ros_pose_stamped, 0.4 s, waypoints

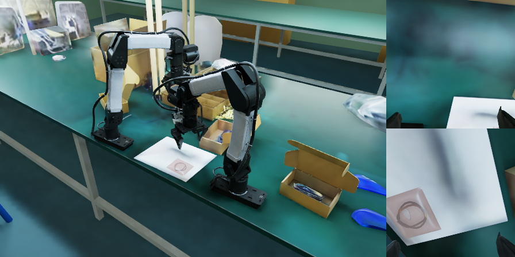R 69 -61 95, 3 4 -100, 92 -38 1, 92. L 278 138 176, 4 1 -100, 5 -100 -1, 91. Camera -732 -579 785, 71 44 -55, 53 -85 0
right_pose: {position: {x: 0.0690, y: -0.0605, z: 0.0951}, orientation: {x: -0.831, y: -0.555, z: -0.025, w: 0.009}}
right_gripper: {position: 0.0915}
left_pose: {position: {x: 0.2784, y: 0.1380, z: 0.1765}, orientation: {x: -1.000, y: -0.024, z: -0.019, w: 0.004}}
left_gripper: {position: 0.0915}

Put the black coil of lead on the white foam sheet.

right_pose: {position: {x: 0.1843, y: -0.0811, z: 0.1098}, orientation: {x: -0.946, y: -0.323, z: -0.011, w: 0.001}}
right_gripper: {position: 0.0918}
left_pose: {position: {x: 0.2785, y: 0.1379, z: 0.1766}, orientation: {x: -1.000, y: -0.024, z: -0.020, w: 0.004}}
left_gripper: {position: 0.0918}
